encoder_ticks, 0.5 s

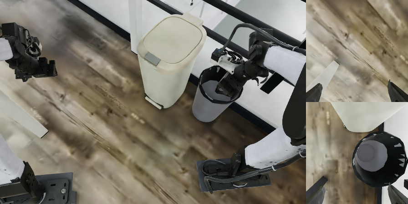R joints -13 92 55 -40 -15 -57, 317 -337 418, 28 21 -94, 72 -70 5, 91. L joints 6 118 76 -31 4 5, 435 345 366, 29 -2 -96, 0 -100 3, 92. Camera -73 -14 1080, 44 -7 -89, -9 -100 3
1899,3098,2674,1597,1875,1396,91,2112,3391,2913,1690,2090,2105,92

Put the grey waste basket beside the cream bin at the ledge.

1892,3083,2699,1541,1872,1386,92,2112,3391,2913,1690,2090,2105,92
